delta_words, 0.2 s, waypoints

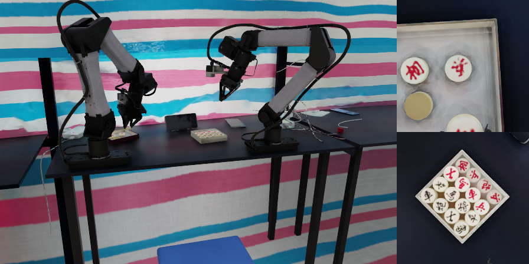R 98 200 1138, -41 90 17, 39 0 92, 33. L -287 317 1146, -32 88 36, 78 2 63, 24. Camera 377, 0 29 96, 100 0 0

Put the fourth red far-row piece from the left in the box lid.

R right 0 tipaway 0 close 1 L left 10 down 5 near 5 tipaway 1 ccw 2 tipleft 1 close 6
